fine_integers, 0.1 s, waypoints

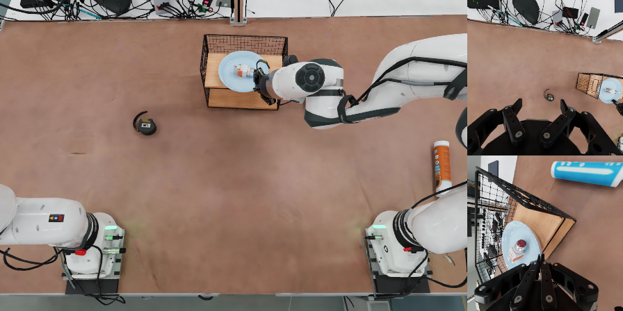R 481 -53 184, 47 29 -83, -71 -43 -55, 4. L 584 490 457, 4 -10 -99, 7 -99 10, 89. Camera -89 22 1038, 35 1 -94, -1 -100 -1
48141,-5287,18368,-22680,12810,-3807,428,58370,48955,45723,30380,1042,616,8920

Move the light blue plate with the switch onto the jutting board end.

47937,-5440,19150,-22669,12722,-3886,0,57778,48046,45637,30380,1041,617,5205
